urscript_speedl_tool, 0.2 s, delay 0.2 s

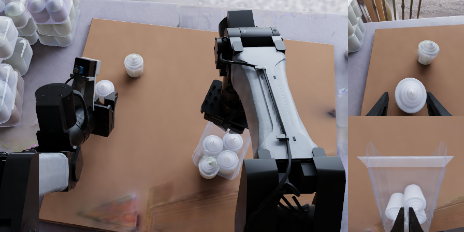R 103 723 328, 0 100 -2, 91 0 -40, 8. L -146 762 418, 24 51 83, 96 -3 -26, 54. Camera 806, 0 90 44, 100 0 0

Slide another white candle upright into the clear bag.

speedl(in_tool([0.000, 0.000, 0.000, 0.00, 0.00, 0.00]), a=5) # right
rq_move(255) # right
speedl(in_tool([-0.008, 0.000, 0.011, -0.02, -0.05, 0.01]), a=5) # left
rq_move(111) # left
